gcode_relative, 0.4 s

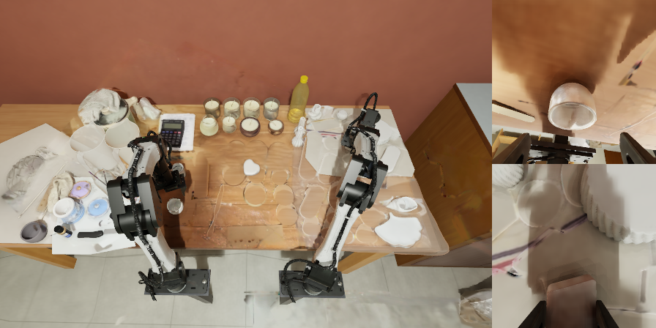R 542 -447 45, 48 -21 -85, -44 -90 -2, 42. L 275 267 77, -24 -8 -97, 34 -94 0, 80. Camera -110 -14 948, 51 2 -86, 2 -100 -1

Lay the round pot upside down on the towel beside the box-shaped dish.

T1 G91 G1 X-0.1 Y0.4 Z-0.2 A-0.2 B0.2 C-0.1 S29.2
T2 G91 G1 X0.0 Y0.0 Z0.0 A0.0 B0.0 C0.0 S80.7
